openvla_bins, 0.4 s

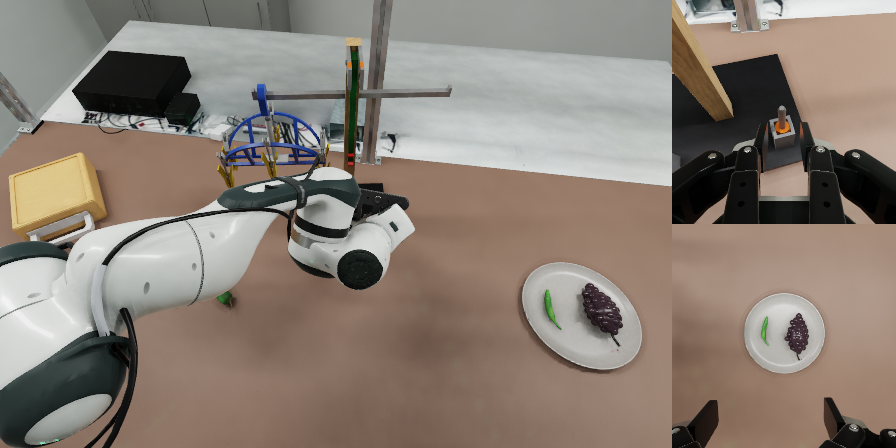R 561 -54 490, 1 59 81, 100 -3 1, 88. L 102 -14 901, 19 -24 95, 97 20 -14, 30. Camera 839, 0 -57 -82

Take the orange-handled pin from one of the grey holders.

128 128 128 128 128 128 255 131 122 148 129 128 128 89
